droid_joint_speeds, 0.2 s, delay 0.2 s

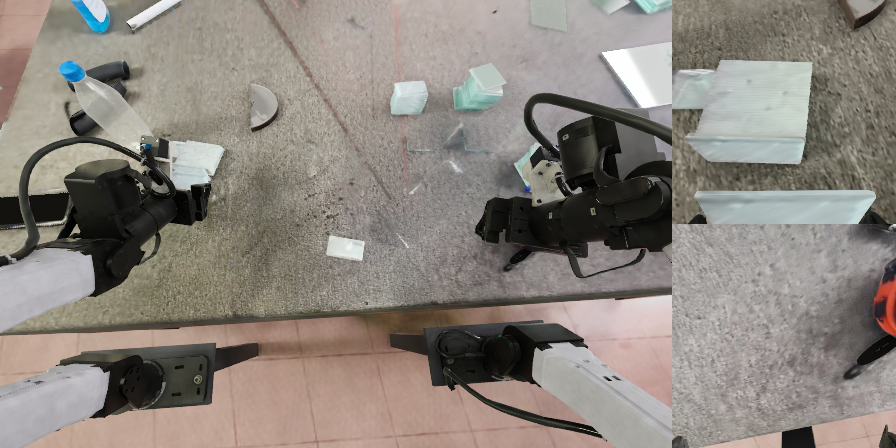R joints -1 61 49 -67 3 12, 191 -310 135, 20 -5 -98, -22 -98 0, 91. L joints -6 82 22 20 5 4, 344 254 60, 76 -15 -63, -19 -98 0, 72. Camera 60 -3 574, 35 -5 -94, -6 -100 3

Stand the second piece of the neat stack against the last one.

[0.00, 0.00, 0.00, 0.00, 0.00, 0.00, 0.00, 0.19, 0.75, -0.17, 1.27, 0.22, -0.02, 0.28]
